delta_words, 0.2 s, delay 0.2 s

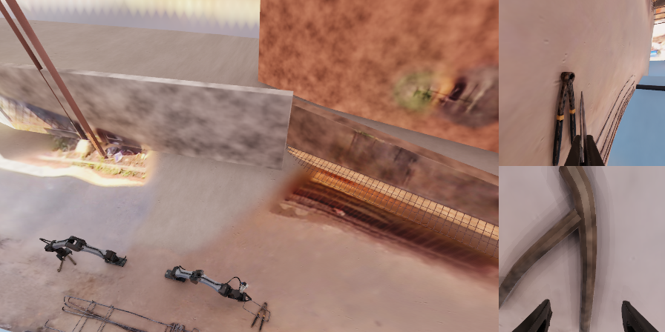R -1744 2245 982, -1 100 0, 56 1 83, 64. L 6 2176 595, 88 46 -8, 44 -88 -20, 7. Camera 2292, 0 71 70, 100 0 0

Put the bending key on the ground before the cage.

R right 7 down 7 near 2 tipright 2 close 1 L left 2 down 12 near 1 tipaway 2 cw 1 tipleft 1 close 7
